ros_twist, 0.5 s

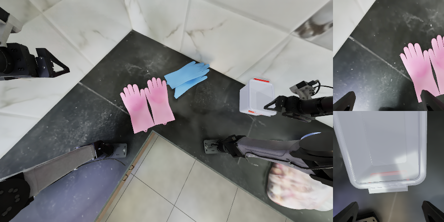R 162 -533 150, 17 0 -99, -38 -92 -6, 91. L 272 357 318, 47 0 -88, 3 -100 2, 92. Camera 55 5 566, 28 -3 -96, -4 -100 2

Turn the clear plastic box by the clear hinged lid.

right_twist: {linear: {x: 0.003, y: -0.002, z: -0.020}, angular: {x: -0.04, y: 0.12, z: 0.14}}
right_gripper: {position: 0.092}
left_twist: {linear: {x: 0.000, y: 0.000, z: 0.000}, angular: {x: 0.00, y: 0.00, z: 0.00}}
left_gripper: {position: 0.092}
